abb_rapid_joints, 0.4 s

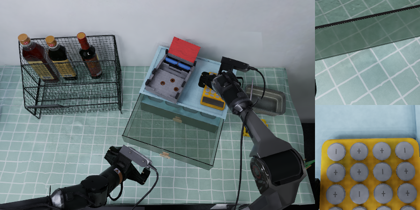R joints 15 102 -82 -24 49 47, 447 -234 173, 48 -16 -87, -32 -95 -1, 88. L joints -70 69 -31 48 29 -75, 176 67 140, 54 -35 -76, -55 -84 0, 99. Camera -1 1 937, 43 -1 -90, 0 -100 1
T_ROB_R: MoveAbsJ [14.7,102.3,-82.0,-23.9,49.0,46.8], vmax, fine, tool0;
T_ROB_R: g_MoveTo 87.7;
T_ROB_L: MoveAbsJ [-70.1,69.0,-30.9,48.2,29.2,-74.7], vmax, fine, tool0;
T_ROB_L: g_MoveTo 99.2;

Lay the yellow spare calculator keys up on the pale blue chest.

T_ROB_R: MoveAbsJ [14.9,101.9,-81.5,-24.4,48.5,47.4], vmax, fine, tool0;
T_ROB_R: g_MoveTo 99.8;
T_ROB_L: g_MoveTo 99.8;
